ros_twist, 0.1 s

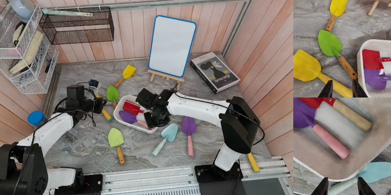R 226 -45 99, 14 10 -98, 23 -97 -7, 40. L 353 201 130, 63 -39 -67, -41 -90 14, 28. Camera -116 1 846, 55 -2 -84, -8 -100 -2

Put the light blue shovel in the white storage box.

right_twist: {linear: {x: -0.053, y: -0.023, z: 0.001}, angular: {x: -0.03, y: 0.11, z: -0.72}}
right_gripper: {position: 0.041}
left_twist: {linear: {x: 0.000, y: 0.000, z: 0.000}, angular: {x: 0.00, y: 0.00, z: 0.00}}
left_gripper: {position: 0.027}
